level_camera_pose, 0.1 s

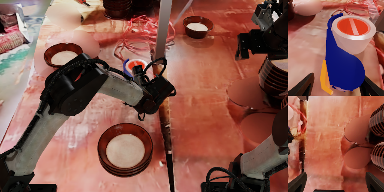R 330 398 541, -2 90 44, 100 0 5, 94. L -10 665 664, -29 44 85, 95 1 32, 74. Camera 694, 3 73 69, 100 -4 0
R582599385498590544600500505094 L498666416471544585595501532074

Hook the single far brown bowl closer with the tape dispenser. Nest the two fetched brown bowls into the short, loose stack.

R577603387496587549600501507094 L495651415475549584594493533074
